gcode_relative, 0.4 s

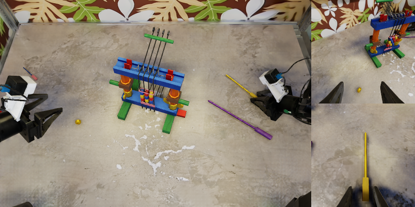R 396 -328 13, 57 54 -62, 68 -74 -2, 31. L 278 263 186, 68 -60 -42, -66 -75 1, 57. Camera -6 -5 720, 48 1 -88, 1 -100 -1

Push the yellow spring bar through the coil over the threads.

T1 G91 G1 X-0.1 Y0.0 Z-0.5 A0.0 B0.0 C0.0 S31.4
T2 G91 G1 X0.1 Y0.1 Z-0.3 A0.0 B0.0 C0.0 S57.0
